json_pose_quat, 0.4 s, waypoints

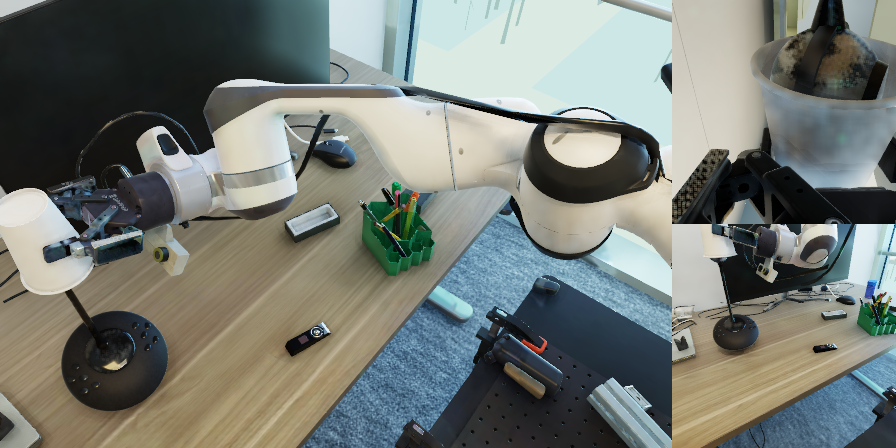R 765 374 360, 7 96 28, -100 7 -1, 72. Camera 232 436 842, 44 -49 -75, -74 -67 0
{"arm": {"position": [0.765, 0.374, 0.360], "rotation": [0.587, -0.412, 0.439, 0.541], "gripper": 0.072}}

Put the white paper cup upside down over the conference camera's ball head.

{"arm": {"position": [0.769, 0.378, 0.339], "rotation": [0.593, -0.406, 0.440, 0.538]}}
